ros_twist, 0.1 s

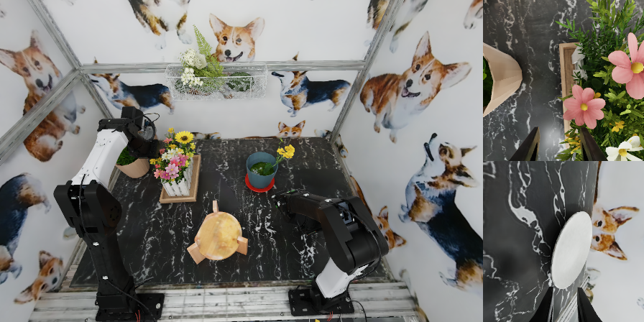R 226 -370 54, 0 -80 -60, 0 -60 80, 23. L 497 302 175, 38 -4 -93, -6 -100 2, 40. Camera -60 -50 794, 64 -1 -77, -2 -100 0

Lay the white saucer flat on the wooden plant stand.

right_twist: {linear: {x: 0.000, y: 0.000, z: 0.000}, angular: {x: 0.00, y: 0.00, z: 0.00}}
right_gripper: {position: 0.024}
left_twist: {linear: {x: 0.017, y: 0.122, z: 0.044}, angular: {x: -0.03, y: -0.15, z: -0.55}}
left_gripper: {position: 0.040}
